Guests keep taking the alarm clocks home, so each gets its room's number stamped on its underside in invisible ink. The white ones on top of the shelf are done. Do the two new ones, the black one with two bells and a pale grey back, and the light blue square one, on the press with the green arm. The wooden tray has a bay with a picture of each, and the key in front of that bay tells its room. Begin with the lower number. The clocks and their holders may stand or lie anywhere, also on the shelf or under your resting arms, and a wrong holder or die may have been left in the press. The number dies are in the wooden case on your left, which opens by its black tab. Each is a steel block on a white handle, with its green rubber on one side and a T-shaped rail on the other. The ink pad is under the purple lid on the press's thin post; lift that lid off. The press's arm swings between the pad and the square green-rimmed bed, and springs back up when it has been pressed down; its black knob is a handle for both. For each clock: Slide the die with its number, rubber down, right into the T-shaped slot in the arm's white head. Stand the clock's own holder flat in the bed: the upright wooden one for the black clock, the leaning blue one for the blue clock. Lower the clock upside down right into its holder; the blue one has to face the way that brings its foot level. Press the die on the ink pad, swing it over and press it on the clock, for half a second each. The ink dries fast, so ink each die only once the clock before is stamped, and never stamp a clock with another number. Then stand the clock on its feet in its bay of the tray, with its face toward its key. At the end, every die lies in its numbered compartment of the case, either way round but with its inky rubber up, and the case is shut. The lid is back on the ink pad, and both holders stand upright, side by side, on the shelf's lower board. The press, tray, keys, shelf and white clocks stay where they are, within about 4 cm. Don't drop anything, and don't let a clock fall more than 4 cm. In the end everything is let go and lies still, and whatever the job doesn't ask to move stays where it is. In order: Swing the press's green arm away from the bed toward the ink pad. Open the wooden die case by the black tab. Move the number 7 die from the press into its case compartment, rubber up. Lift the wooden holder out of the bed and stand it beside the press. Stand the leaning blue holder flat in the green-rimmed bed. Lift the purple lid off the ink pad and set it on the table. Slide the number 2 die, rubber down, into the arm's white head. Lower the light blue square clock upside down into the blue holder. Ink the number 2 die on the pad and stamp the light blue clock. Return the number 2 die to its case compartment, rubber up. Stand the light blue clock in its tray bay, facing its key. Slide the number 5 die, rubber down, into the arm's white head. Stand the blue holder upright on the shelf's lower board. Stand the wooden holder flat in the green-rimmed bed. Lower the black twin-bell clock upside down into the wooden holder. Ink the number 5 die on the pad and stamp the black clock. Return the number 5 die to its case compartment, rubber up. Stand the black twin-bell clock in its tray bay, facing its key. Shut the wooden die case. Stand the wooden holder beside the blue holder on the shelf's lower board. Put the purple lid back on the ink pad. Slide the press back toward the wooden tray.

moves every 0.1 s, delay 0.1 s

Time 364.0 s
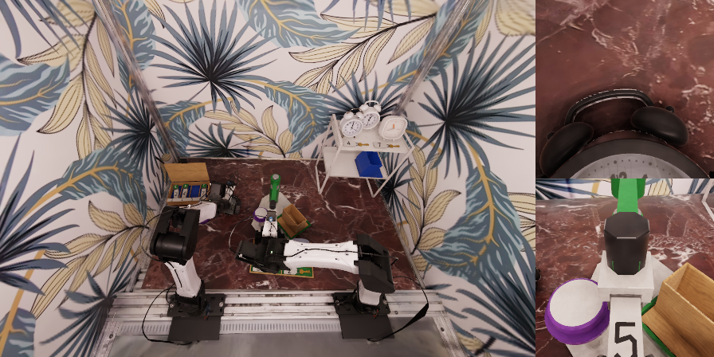C552 R513680336504545589600501495020 L462717376517582555595500470090

L496507485473500509500
L496508481471500510500
L495507480471499510500
L495505479471499510500
L494504477471499510500
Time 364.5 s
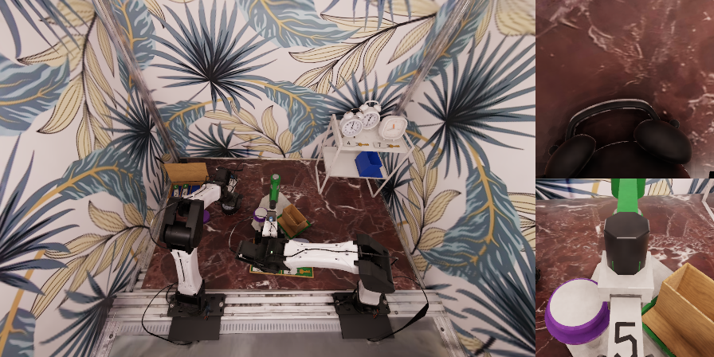C552 R513680336504545589600501495020 L462716378511594532595499470090

L494504476473500509500
L494503476474499509500
L494502476480499507500
L495501478485499506500
L496501479489499505500
